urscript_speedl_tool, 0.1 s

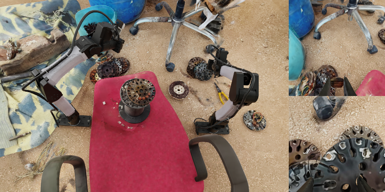R 480 954 691, 25 73 64, 95 -6 -31, 60. L -122 698 662, 42 57 71, 83 6 -55, 18. Camera 1043, 0 90 43, 100 0 0

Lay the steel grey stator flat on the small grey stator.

speedl(in_tool([0.065, 0.073, 0.107, -0.13, -0.18, -0.03]), a=5) # right
rq_move(196) # right
speedl(in_tool([0.027, -0.249, 0.139, 0.37, 0.14, -0.25]), a=5) # left
rq_move(255) # left
